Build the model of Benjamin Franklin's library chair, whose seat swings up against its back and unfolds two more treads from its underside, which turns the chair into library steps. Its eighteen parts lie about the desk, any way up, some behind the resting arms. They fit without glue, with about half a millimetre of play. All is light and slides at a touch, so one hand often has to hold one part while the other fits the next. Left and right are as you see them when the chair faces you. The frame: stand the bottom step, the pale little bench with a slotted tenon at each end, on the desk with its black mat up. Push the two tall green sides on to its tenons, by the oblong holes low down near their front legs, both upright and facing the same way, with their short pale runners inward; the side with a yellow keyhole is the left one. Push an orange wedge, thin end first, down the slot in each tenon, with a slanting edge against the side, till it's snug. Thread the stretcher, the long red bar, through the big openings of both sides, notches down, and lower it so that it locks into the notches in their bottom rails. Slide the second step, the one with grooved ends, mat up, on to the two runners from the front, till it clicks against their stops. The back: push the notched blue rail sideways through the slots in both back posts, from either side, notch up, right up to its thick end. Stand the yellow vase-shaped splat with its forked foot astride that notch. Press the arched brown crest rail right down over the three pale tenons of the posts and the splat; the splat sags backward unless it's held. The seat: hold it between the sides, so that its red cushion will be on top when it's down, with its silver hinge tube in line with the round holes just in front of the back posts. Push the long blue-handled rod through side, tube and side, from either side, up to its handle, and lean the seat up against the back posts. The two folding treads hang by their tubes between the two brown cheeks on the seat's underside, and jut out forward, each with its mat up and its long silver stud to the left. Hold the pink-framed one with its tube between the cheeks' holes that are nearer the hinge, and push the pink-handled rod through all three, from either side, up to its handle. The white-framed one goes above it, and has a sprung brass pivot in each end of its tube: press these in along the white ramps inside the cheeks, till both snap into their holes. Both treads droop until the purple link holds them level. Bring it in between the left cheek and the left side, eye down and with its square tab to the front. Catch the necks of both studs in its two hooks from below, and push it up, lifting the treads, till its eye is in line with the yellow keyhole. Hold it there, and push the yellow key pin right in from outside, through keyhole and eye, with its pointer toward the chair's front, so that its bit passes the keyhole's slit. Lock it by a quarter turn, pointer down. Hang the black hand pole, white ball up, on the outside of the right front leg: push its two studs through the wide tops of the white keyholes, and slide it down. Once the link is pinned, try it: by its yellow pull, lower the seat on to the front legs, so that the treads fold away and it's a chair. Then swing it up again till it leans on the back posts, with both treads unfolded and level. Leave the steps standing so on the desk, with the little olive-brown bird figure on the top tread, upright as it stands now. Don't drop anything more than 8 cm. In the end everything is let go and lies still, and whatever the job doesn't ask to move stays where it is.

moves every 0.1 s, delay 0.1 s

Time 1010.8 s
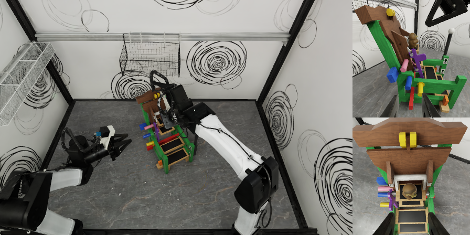C550 R495658383471572563590498544044 L456677371583505555555498417033

R520487515491509512500
R527483520489512516500
R533484521486515519500
R534491519482515521500
R532502519480515522500
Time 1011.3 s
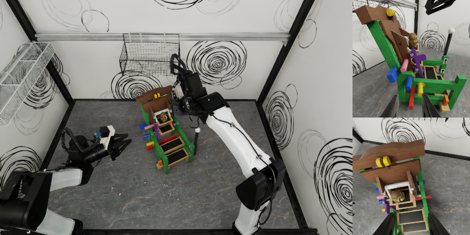C550 R505648389469571563594515530044 L456677371583505555555498417033

R530508519479514524500
R527518521479514525500
R524523524480513526500
R520529526482512526500
R518533528484511526500
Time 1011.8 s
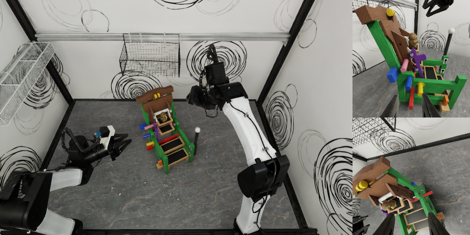C550 R520648397462573556590544502044 L456677371583505555555498417033

R515534527486509524500
R513533527488508523500
R511528524491506520500
R510525521493505518500
R508519517495503514500
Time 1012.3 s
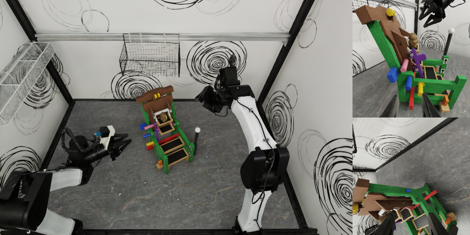C550 R529658405453571551575564481044 L456677371583505555555498417033

R506517516496502512500
R503514513497501509500
R501513510498500506500
R500512508498499504500
R500512507498498503500
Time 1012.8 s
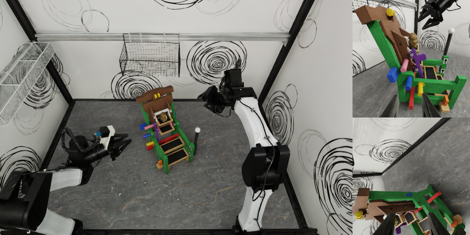C550 R531660407448568552567570475044 L456677371583505555555498417033

R500512507498498503500
R500512507498498503500
R501512507498499502500
R501511507
R501511507
R501511507
R501511507
R501511507
R501511507
